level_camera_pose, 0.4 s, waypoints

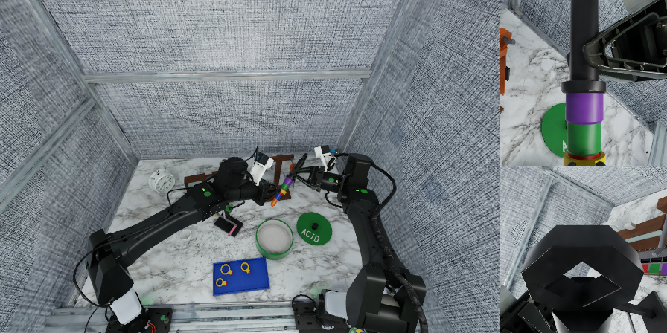R 144 526 425, -89 14 43, 31 88 37, 20. L 78 543 377, 86 40 33, 50 -45 -74, 12. Camera 846, -1 76 66, 100 1 0
R536632356411514543531588537020 L520636344586540533550455426012

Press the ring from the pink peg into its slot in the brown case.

R536632356411514543531588536000 L522634348587538533548455425000
